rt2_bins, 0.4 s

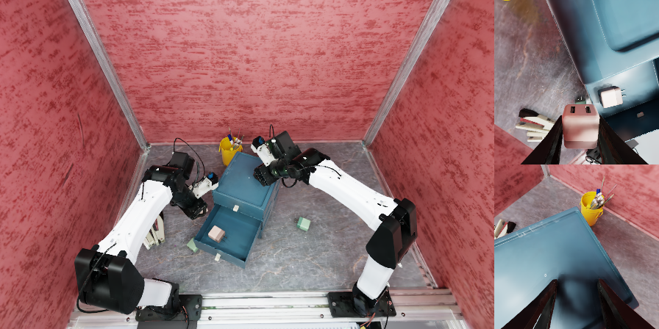R 371 -2 235, 51 40 -76, 63 -78 1, 54. L 258 216 179, 17 -22 -96, -73 -68 3, 40. Camera -141 57 880, 65 -1 -76, -2 -100 0

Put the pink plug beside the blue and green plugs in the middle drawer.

0 128 128 128 128 128 128 100 104 101 126 141 125 72 255
